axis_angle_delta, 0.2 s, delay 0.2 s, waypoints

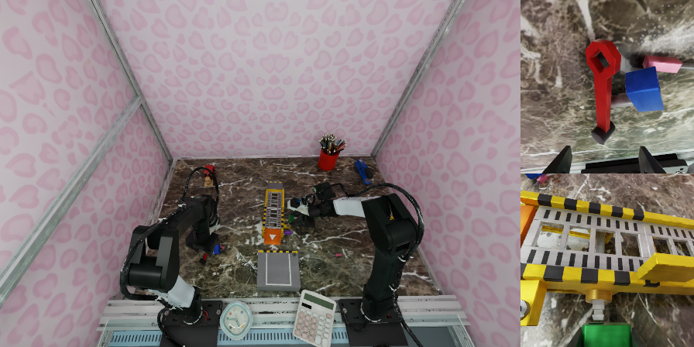R 341 -73 31, 7 77 -63, 99 -11 -1, 37. L 193 286 54, -25 8 -96, -33 -94 0, 55. Camera -122 59 876, 65 1 -76, -1 -100 -2

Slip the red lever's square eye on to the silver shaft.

right position: 0.1 -0.1 -0.1; rotation: 0.37 -0.57 -0.73 0.6; gripper: 2.5
left position: 0.1 0.2 0.1; rotation: -0.79 0.60 -0.13 3.4; gripper: 5.5
